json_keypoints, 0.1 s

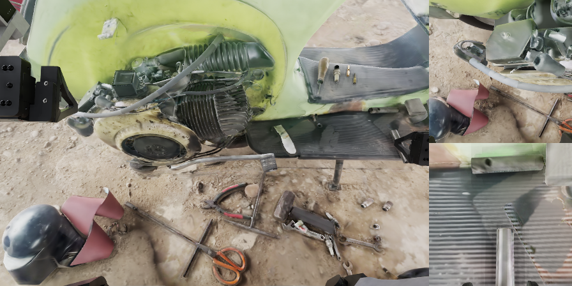R 325 -455 308, 66 0 -76, -2 -100 -1, 40. L 268 257 506, 45 0 -89, 1 -100 0, 92. Camera 55 0 755, 52 0 -86, 0 -100 0
{"right": {"points": [246.1, -454.4, 398.5, 325.3, -424.9, 308.3, 324.2, -484.5, 307.5]}, "left": {"points": [214.2, 257.1, 613.2, 269.0, 201.4, 506.3, 267.8, 313.4, 506.0]}}

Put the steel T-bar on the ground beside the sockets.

{"right": {"points": [250.7, -454.7, 383.5, 328.1, -427.5, 291.0, 325.4, -487.0, 290.5]}, "left": {"points": [214.0, 257.1, 613.3, 268.9, 201.3, 506.5, 267.8, 313.2, 506.1]}}
